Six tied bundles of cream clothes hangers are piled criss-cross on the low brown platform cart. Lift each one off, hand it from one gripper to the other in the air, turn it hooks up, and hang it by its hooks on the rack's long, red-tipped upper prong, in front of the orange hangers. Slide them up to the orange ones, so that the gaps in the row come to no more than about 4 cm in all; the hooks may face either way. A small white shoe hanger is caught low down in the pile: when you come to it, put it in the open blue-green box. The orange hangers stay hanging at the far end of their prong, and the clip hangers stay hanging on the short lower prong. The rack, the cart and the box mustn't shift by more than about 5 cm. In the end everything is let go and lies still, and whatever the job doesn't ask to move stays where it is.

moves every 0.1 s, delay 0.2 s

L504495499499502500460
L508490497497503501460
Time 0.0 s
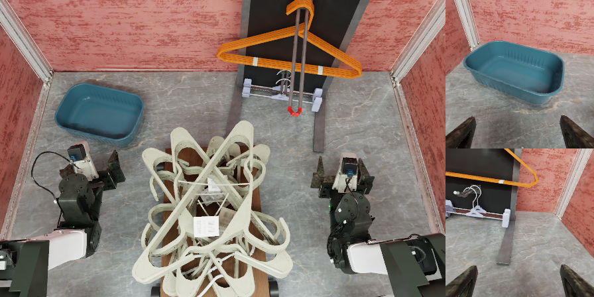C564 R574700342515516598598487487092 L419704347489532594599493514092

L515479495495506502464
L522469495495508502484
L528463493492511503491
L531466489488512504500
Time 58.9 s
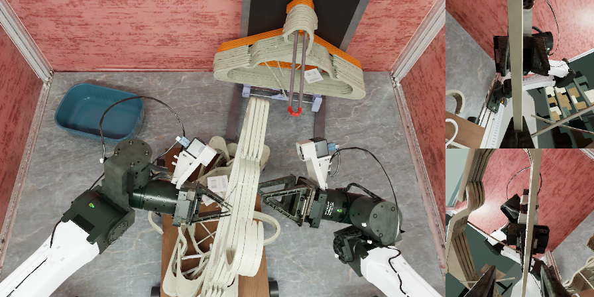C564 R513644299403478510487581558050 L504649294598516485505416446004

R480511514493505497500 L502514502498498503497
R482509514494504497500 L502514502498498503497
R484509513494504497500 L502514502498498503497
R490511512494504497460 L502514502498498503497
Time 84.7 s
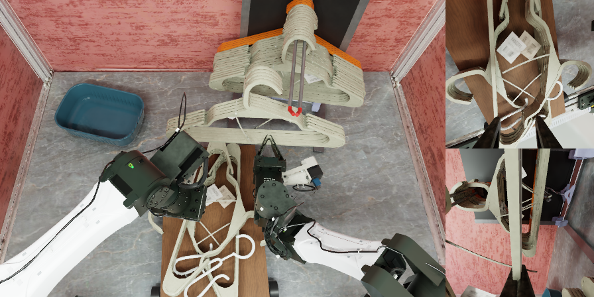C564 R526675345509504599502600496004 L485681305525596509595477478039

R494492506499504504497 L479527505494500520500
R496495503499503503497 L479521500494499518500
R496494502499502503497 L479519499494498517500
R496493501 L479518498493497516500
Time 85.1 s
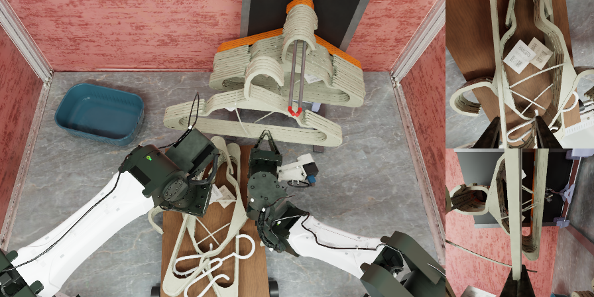C564 R524674347514506599498600494004 L485686309518598510595485473039

R495490501501501503497 L480519499493497516500
R495488501501501503497 L479520499492497516500
R495488502501501503497 L478520499492497516500
R496487502501501503497 L478519499493497516500
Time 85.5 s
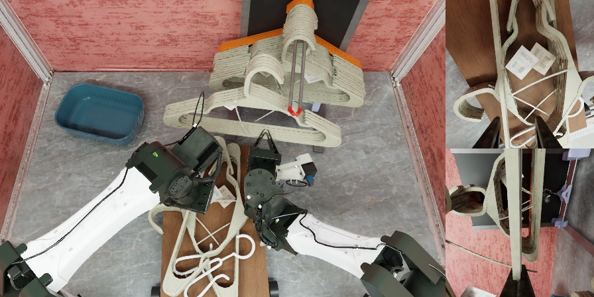C564 R524674347515508599498600492004 L486687311516598511595488471039

R497489501501501503497 L478518496493497516500
R497490500 L478516494492496515500
R497491500 L478515492492496514500
R497490500502501502497 L478514491492496513500
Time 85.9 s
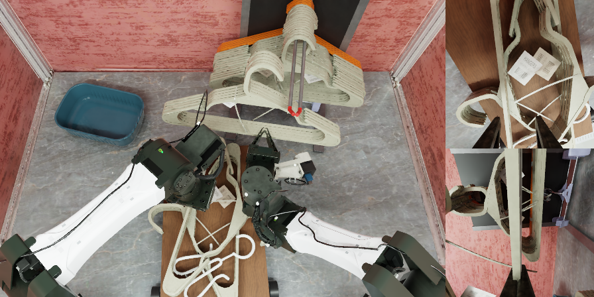C564 R523673348515509598497600491004 L486689313513598512595491470039

R497489500503501502497 L477514490492495514500
R497489500503500502497 L477514490492495514500
R497489500502500502497 L477514490491495514500
R497489500502500502497 L477514490491495513500
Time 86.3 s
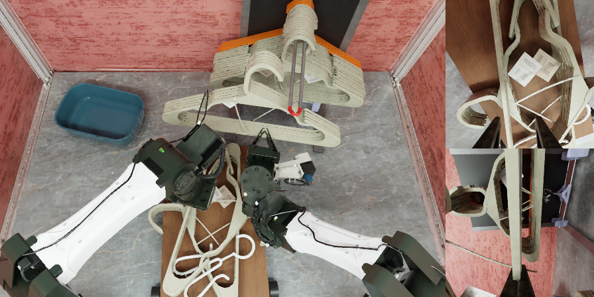C564 R523673348516509598497600491004 L486689313513598512595491470039

R497489500503500502497 L478514490491495513500
R497489500503500502497 L478514489491495513500
R497489500503500503497 L478514489491495513500
R497489500503500503497 L478514489491495513500
R497489500503500502497 L478514489491495513500
R497489501503500503497 L478514489491495513500
R497489501503500502497 L478513489491496513500
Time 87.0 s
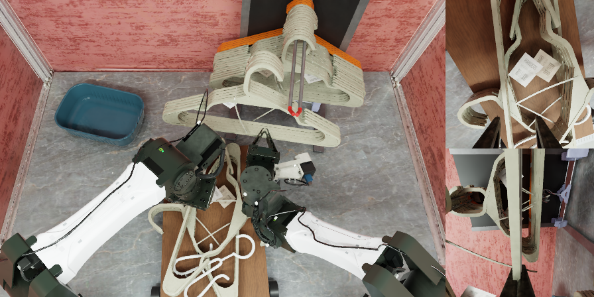C564 R523673348516510598497600491004 L486689313513598512595491470039

R497489500503500502497 L480509488492496511500
R497489500503500503497 L484504488494497508500
R497489500503500503497 L487501488495498506500
R497489501503500502497 L488501489495499506500
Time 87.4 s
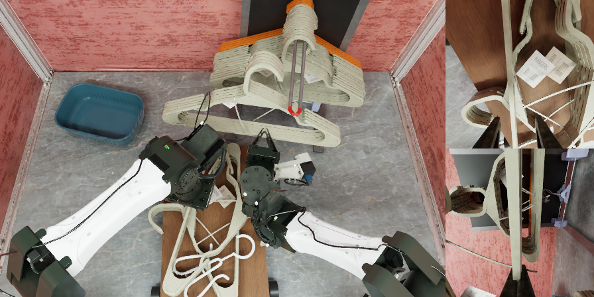C564 R523673348516510598497600491004 L483692313506599509596496473039

R497489500503500502497 L489501489495499506500
R497489500503500503497 L489501489495499505500
R497489500503500503497 L489502489495499505500
R497489501503500503497 L489502488495499505500
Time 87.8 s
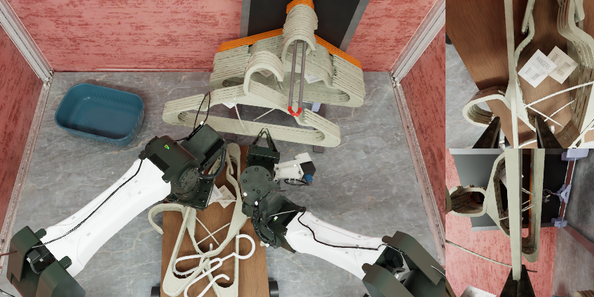C564 R523673348516510598497600491004 L483691313506599509596497473039

R497489501503500502497 L489502488495499505500
R497489500503500503497 L489502489495499505500
R497489500503500503497 L489502488495499505500
R502491504503500502497 L487508488495499505500
R507494508504501502497 L486513488495499504500
R517499514504501501497 L485519488495499504500
R525504519505500500497 L485521488495499504500
R528509519504499499497 L489518489496499502500
R525510516503498499497 L491515490497500502500
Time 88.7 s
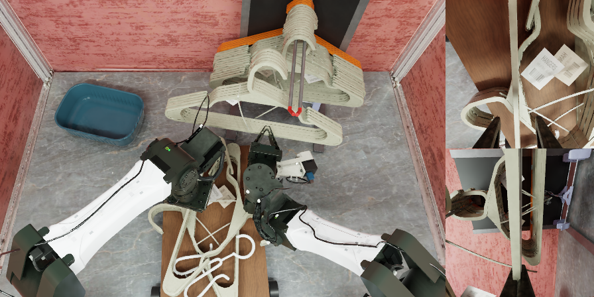C564 R528674351518508598496600493004 L481697313504600507597498474039

R520507513503496499497 L492514491
R518504511504495500497 L493514491497500502500
R517505515504495500497 L492513491497500502500
R515506519504496500497 L492514490497500502500
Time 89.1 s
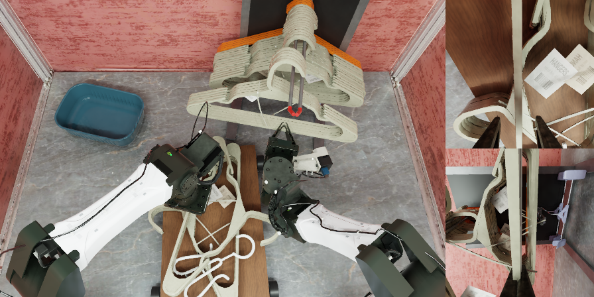C564 R538679356520508598498600492004 L481701313505600508597498474039

R509507526504496500497 L491510489496500503461
R503507531505495500497 L491506489496500503461
R499501532506495500497 L491503489496500503483
R497492532508495501497 L491503489496500503500
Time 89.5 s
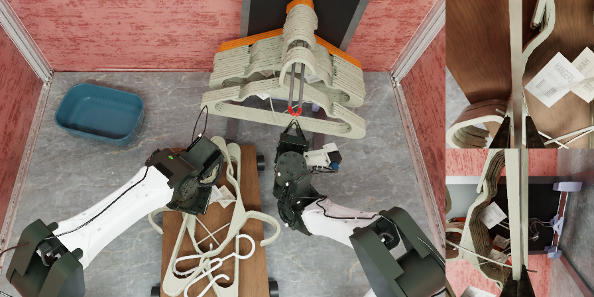C564 R545687362521510597499599490004 L481704313505600509597497474004

R497488527507496501497 L491503489496500503500
R498489524506496500497 L491502489496500503500
R500490522505497500497 L491499489496500503497
R501492520504497499497 L492495489496500503497
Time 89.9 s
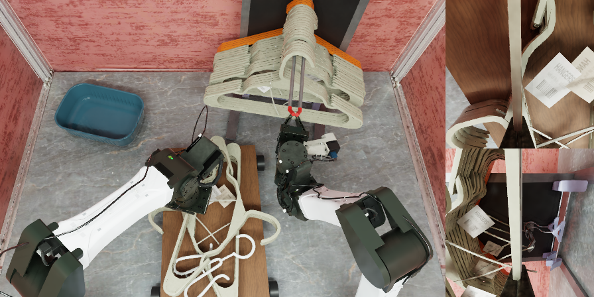C564 R546689371519508598499600492004 L481704313505600509597497474004

R500496515504497499497 L493486490496500503497
R500501510503498498497 L493478491496500503497
R501504507503498498497 L495467493496500503497
R502507505502498497497 L495463493496500503497
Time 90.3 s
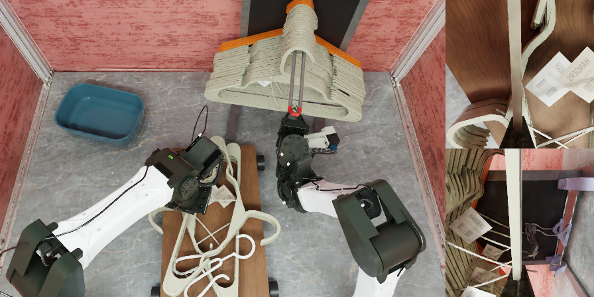C564 R546689375518506598498600495004 L481702314505599509597497474004

R501506503501499497540 L489465487494502502497
R501506502500499497540 L483471481492503501497
R500507502499499497539 L481476475491504497497
R500509501498499497514 L484474473492505492497
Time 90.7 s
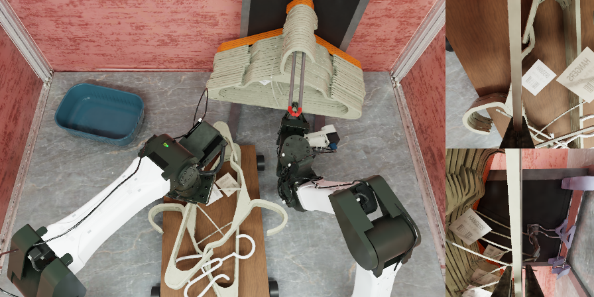C564 R546689376517502598498600498042 L482691316507599511596496473004

R499510498497499497508 L492469472494505486497
R499510494496499496500 L497469471495506482497
R497511486496499496500 L502476469494506479497
R496511478496499496500 L507482470493506477497
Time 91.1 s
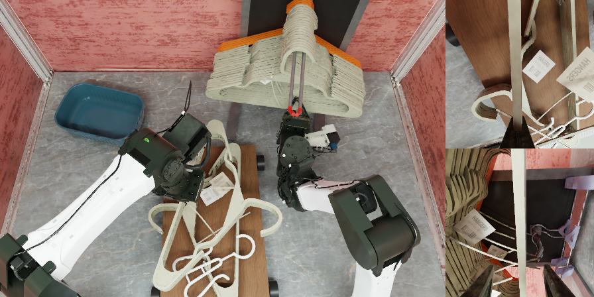C564 R546689376517501598498600499055 L479683313519598508594484471004

R497508469497500497500 L514484474493506474497
R494499464 L520482476494506472497
R493492462501497498494 L525481478495505470497
R494490463501495498494 L528481479496505468497
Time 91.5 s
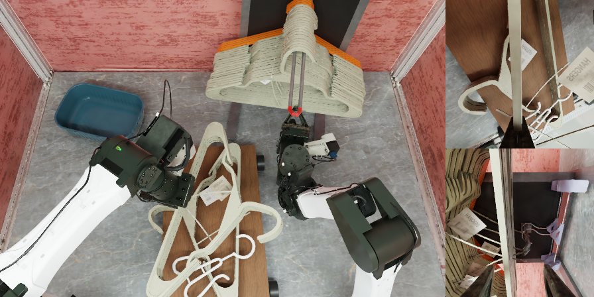C564 R545693368517504598499600496055 L481681309536593504589466471004

R495490465501491497500 L530480480496505467497
R494490467501488497500 L532479482496504466497
R490490468502484496500 L534477484496504466497
R486490469502480496500 L535476486496504465497
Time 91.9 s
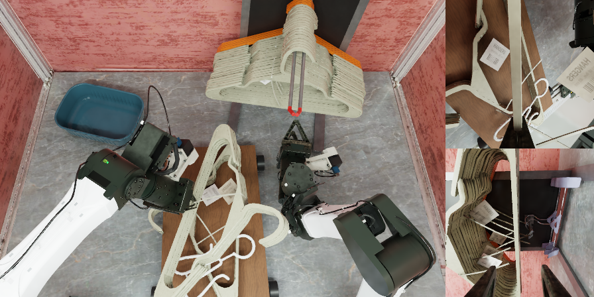C564 R545689357512502599498600498050 L487680305558581501578445470004

R483491470502476495500 L534474488496504465497
R482490470503474495500 L533473489496505465497
R480490470503472494500 L532470489496506466497
R481491470504471494500 L531468490497506466497
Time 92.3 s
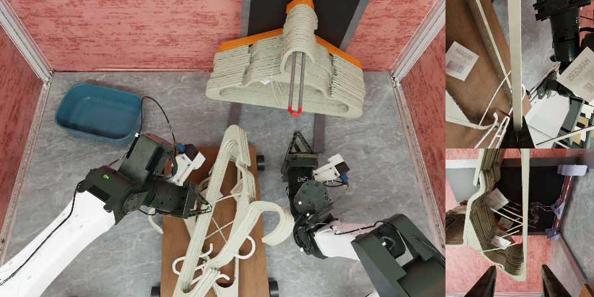C564 R542685348494499600499600501050 L495680304577564498561425473004

R480491470504470494500 L528466490497507467497
R479492469504469494500 L526465489498508468497
R478493468504468493500 L523463489499509470497
R477495466504467493500 L521464488499509472497
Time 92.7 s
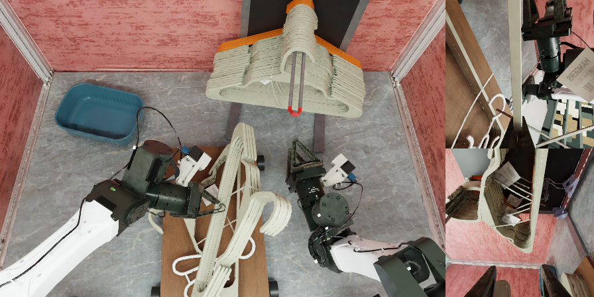C564 R540680341470494595499600506050 L501679304590543496541411478004

R477498465503467493500 L518468487499510475497
R476501464503467492500 L516473487499510478497
R477501463502467492500 L512478488499509482497
R478501463502467493500 L509480488500509485497
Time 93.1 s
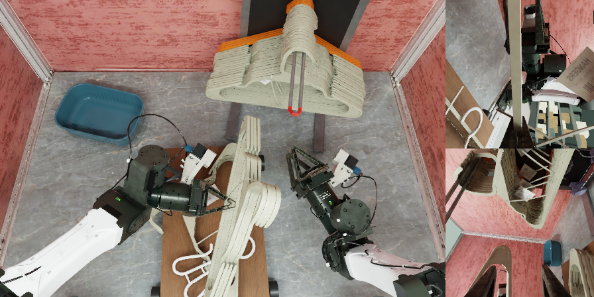C564 R537674333446488584498599513050 L506674304597522494521404479004

R479501463502467493500 L506482487501508489497
R480502463502467493500 L504485487502507492497
R481499464502468494500 L502489486502507494497
R483494466503469495500 L502493487501506496497
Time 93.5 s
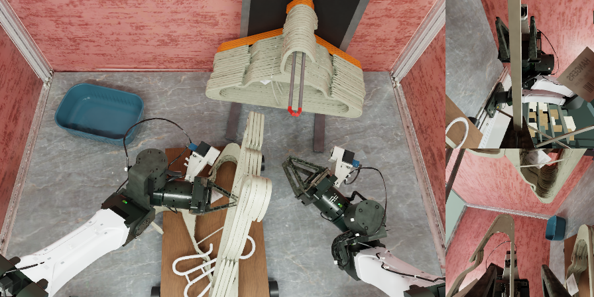C564 R533672325425488565499598517050 L508670305599512492511403480004

R487493474503477497500 L501495487501506497497
R489493476503479497500 L501496488500506498497
R490494478503481497500 L501497488500506498497
R492494482502484497500 L501498488500505498497
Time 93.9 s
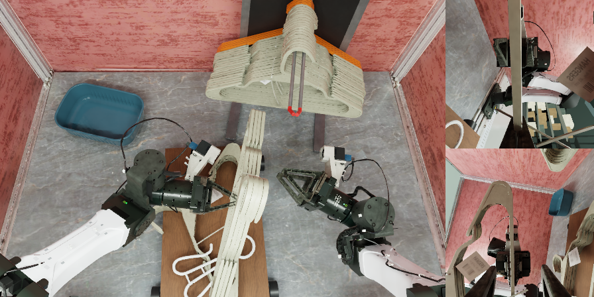C564 R530670318412488546497598519050 L508669304599510491508403479004

R493495485502485497500 L501498488500505498497
R494498486501487497500 L501497489500505498497
R494498487501487497500 L501497489500505499497
R495500490501490498500 L501498489501505499497
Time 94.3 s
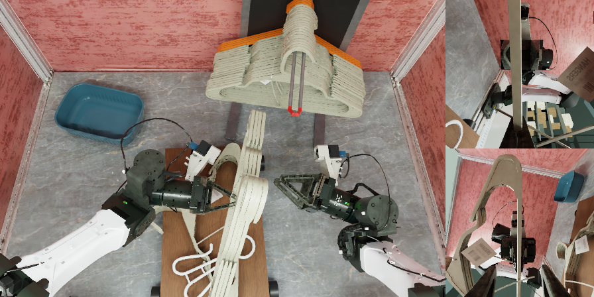C564 R528668314406489533496598522050 L508669304599510491508403479004

R495500492500491498500 L501498489501505499497
R494500492500491498500 L501498489501505499497
R494499493500492498500 L501498489501505499497
R496501495500494498500 L501498489501505499497
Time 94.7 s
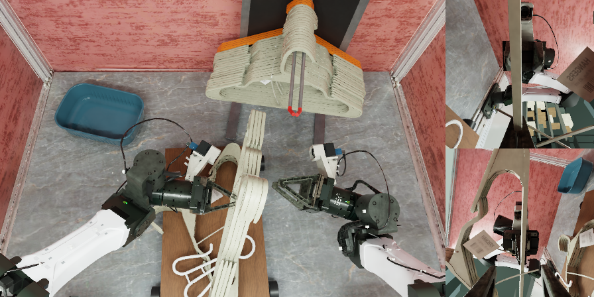C564 R527667312404489526495597522050 L508669304599510491508403479004

R498503497499496498500 L501498490500504499497
R498504498499497499500 L500498492500503499497
R498504498499497499500 L500498495
R498504498 L499498497
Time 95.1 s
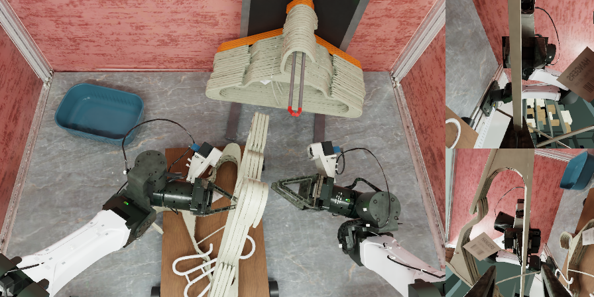C564 R526666312403489523495597523050 L509669302599510488507403479004

R499503498 L499498497
R499502498 L499498498
R499503499 L499498498
R499503499 L499498498
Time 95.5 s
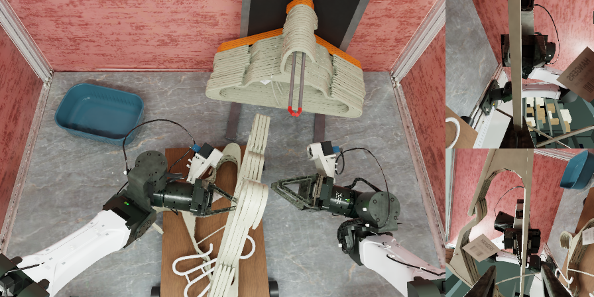C564 R526666312403489522495597523050 L509669302599510487507403479004

R498503499 L499498498
R498503499 L499498498
R498503499 L499498498
R499503499 L500497498
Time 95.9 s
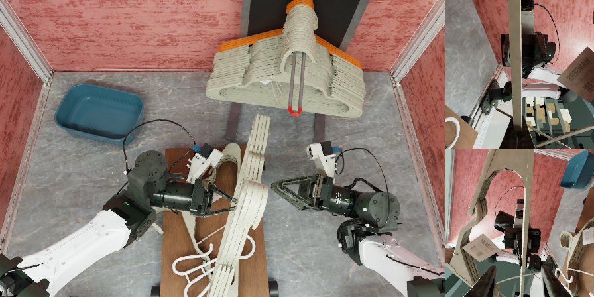C564 R526666312403489522495597523050 L509669302599510487507402479004

R499503499 L500496499
R499503499 L500496499
R499503499 L500496499
R499503499 L500496499
R499502499 L500496499
R499502499 L500496499
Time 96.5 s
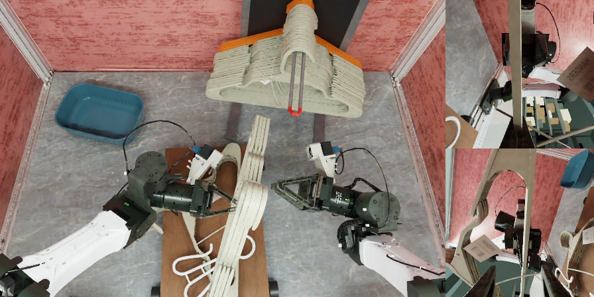C564 R526666311403489522495597523050 L509669302599510487507402479004

R499502499 L500496500
R499502500 L499497500
R499502500 L499497500
R499502500 L499497500
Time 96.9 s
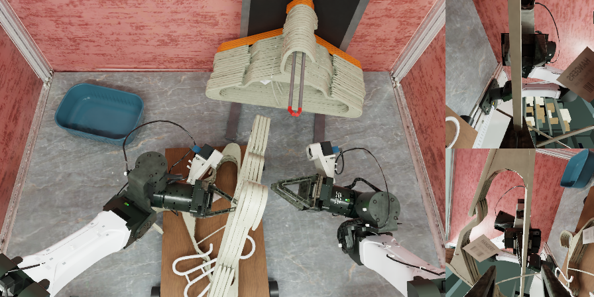C564 R526666311403490521495597523050 L509669302599510487507402479004

R499503500 L499497500
R499503500 L499497500
R493504499498500500500 L499498500
R486504499498501500500
R477505499497502501500
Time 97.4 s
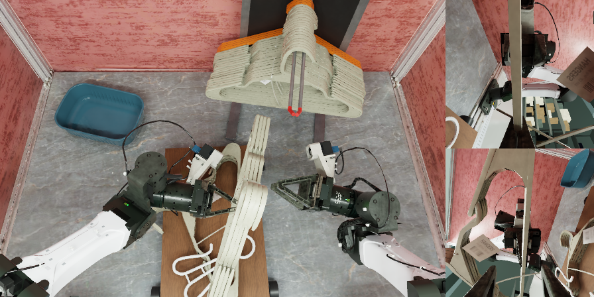C564 R526666311403490521495597523050 L509669301599509487506403479004

R474505501497504502500
R476503504498506502500
R480502508499507501500
R482502511499507500500
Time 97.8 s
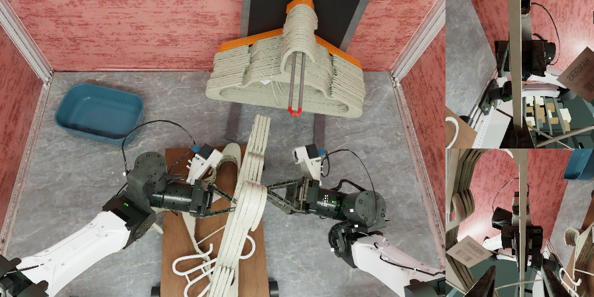C564 R517667309402488518492598521050 L509669301599509487506403478004

R482501513499506500500
R484502513499505500500
R486503512499504499500
R492503509499504499460
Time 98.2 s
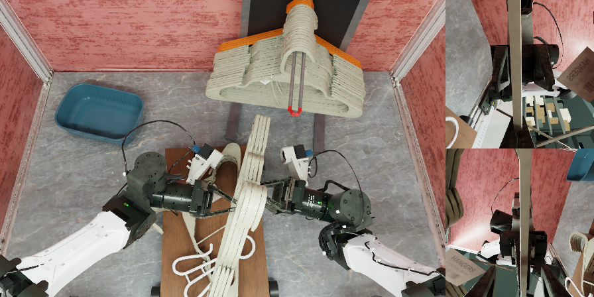C564 R511666310403487521492598520050 L509669301599509487506403479004

R496502507500503499460
R498504505500503499468
R499503504500502499489
R499502503
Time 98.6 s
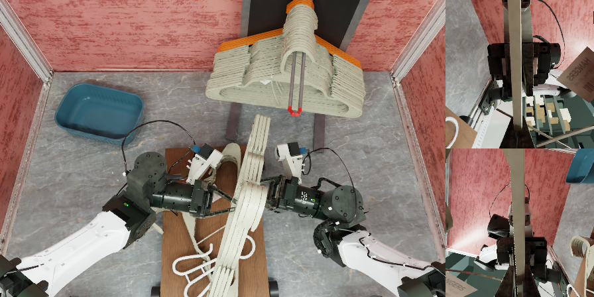C564 R509666312403488522493598520005 L509668301599509487506403478004

R499502503
R499502503
R499502503
R499502503
R499502503
R499501503 L501501500501500500537
R499501503 L501500500501500500537
R500500502 L500501500500500500525
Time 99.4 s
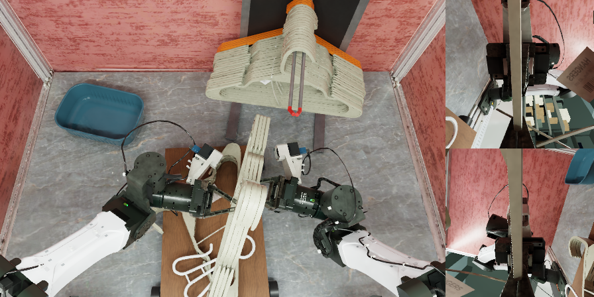C564 R509667312403488523493598520003 L509668301599509487506403478015

R501496501 L500502501
R501495500503500501497 L500503501
R500494499503500501497 L500504501
R501494499503500501497 L498504501
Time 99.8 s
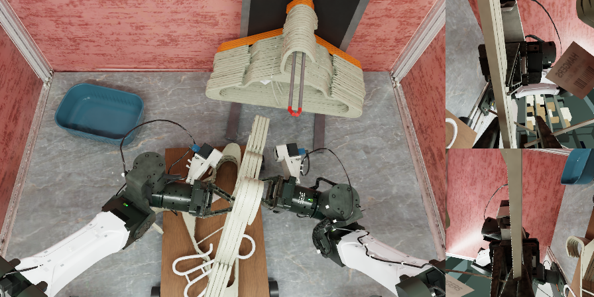C564 R509669313404490524494598517004 L509668301599508486505403477039

R501493499504500501497 L495503502
R501493498504500501497 L487503503
R501493498504500501497 L479503504498499502500
R505493499503502502497 L470505505497499502500
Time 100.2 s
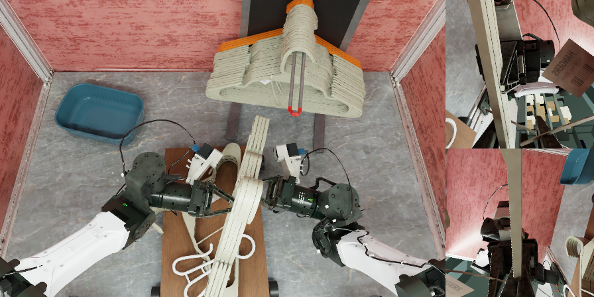C564 R509669313404490525495598517004 L508666301599507485503403475039

R510494500502504502497 L465505504496500503500
R518495501501508502497 L467509501497500504500
R524496501501510503497 L470514499497500506500
R532496503500514504497 L476521496498500508483
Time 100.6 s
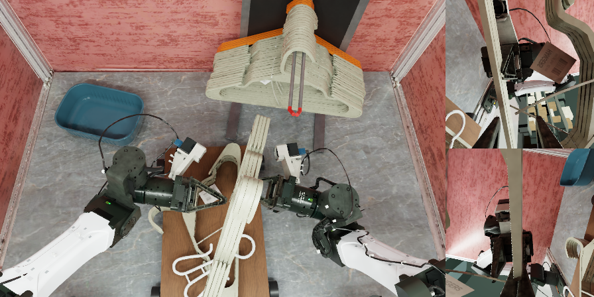C564 R510669313405491528495598517004 L497664304599508489504404471039

R535496504500515504497 L480524495499499510483
R538496505500517505497 L483525495501499512490
R540494505500518506497 L485524494504499513500
R542495506500520506497 L486524495506498516500
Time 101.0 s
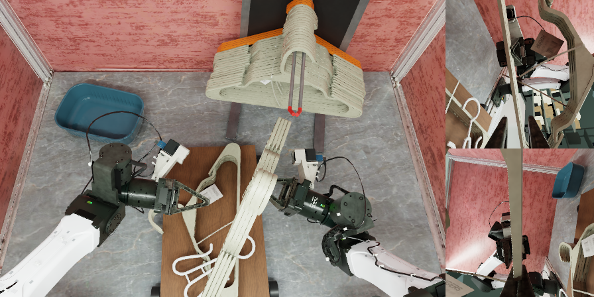C564 R519671315410491542496599514004 L491669303599514490510406468023

R544495507500521506497 L486527494507498518500
R546495508500522506497 L487529493508499521500
R546497510500522506497 L487530492509499523500
R546500511498523505497 L487530490509501525500
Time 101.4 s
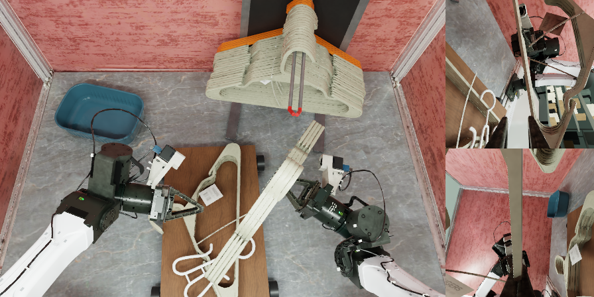C564 R532672319422489561496599512004 L488673301596527493521412457023

R545501512498524505497 L488528488509502526500
R544500513498525504497 L491527485509504527500
R543502514498525504497 L493526483509505528500
R542503516497526503497 L495525482509505528500
